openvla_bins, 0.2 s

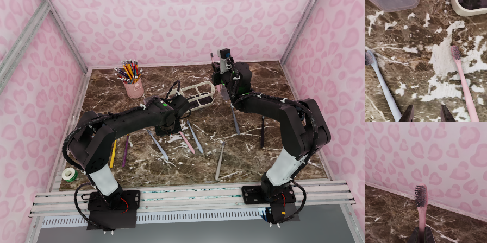R 135 -244 869, -41 -70 58, 91 -38 18, 6. L -63 37 893, -4 24 97, 98 -20 9, 28. Camera 847, -2 -53 -85

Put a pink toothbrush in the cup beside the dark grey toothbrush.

142 115 132 140 123 135 0 143 124 131 131 124 125 79
